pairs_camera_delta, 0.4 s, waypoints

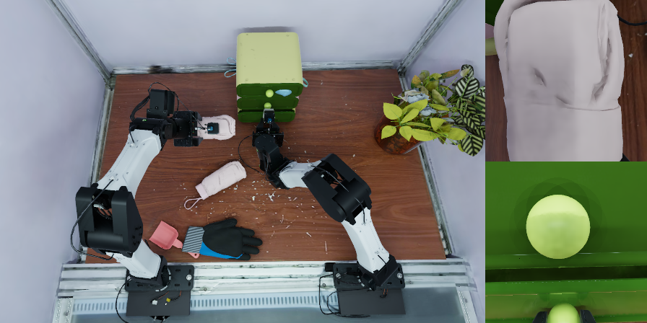R 83 -139 996, 2 -81 58, 100 2 -1, 23. L -133 -101 897, 45 -10 89, 0 99 11, 48. Camera 927, -2 -35 -93

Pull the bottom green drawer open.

R: position x=+0 y=+47 z=-18 rotation rx=-0.5 ry=+0.6 rz=-0.6 grip=-23 | L: position x=+8 y=-2 z=+1 rotation rx=+0.2 ry=-0.5 rz=+0.0 grip=-30
